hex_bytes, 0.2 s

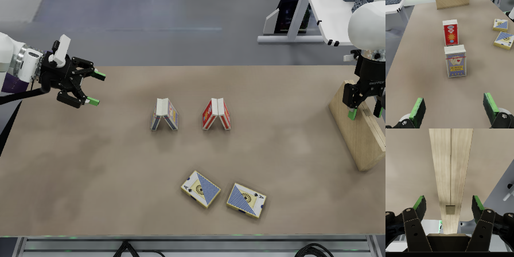R 481 666 470, 6 91 -42, 99 -1 13, 68. L -255 642 538, 86 50 -3, -4 0 -100, 88. Camera 778, 0 84 54, 100 0 0

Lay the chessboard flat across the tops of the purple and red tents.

8067FF80A8008008003A7800800800800800800000
